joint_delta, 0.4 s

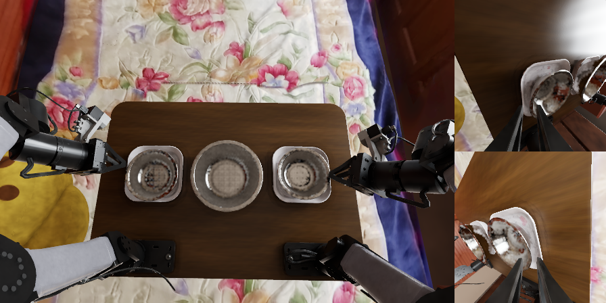R joints -34 79 44 -64 -28 -20, 188 -253 61, 15 48 -86, -23 -83 -50, 23. L joints 30 89 55 -68 26 32, 209 270 66, 3 -47 -88, 1 -88 47, 23. Camera 86 1 609, 28 1 -96, 2 -100 -1

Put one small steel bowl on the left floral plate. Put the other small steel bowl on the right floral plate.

R476472567377507463499 L519483567382484536501
